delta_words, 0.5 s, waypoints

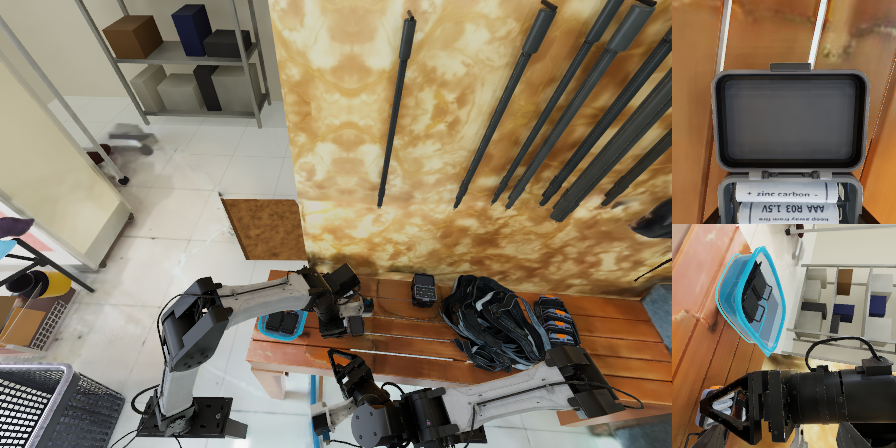R -2 694 172, -61 34 72, -21 -94 27, 63. L 5 805 297, 26 97 -2, 10 -5 -99, 62. Camera 846, 0 77 64, 100 0 0

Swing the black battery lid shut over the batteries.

R left 38 up 8 away 32 tipaway 1 ccw 22 tipleft 5 close 1 L left 105 up 88 away 40 cw 25 tipright 13 close 5
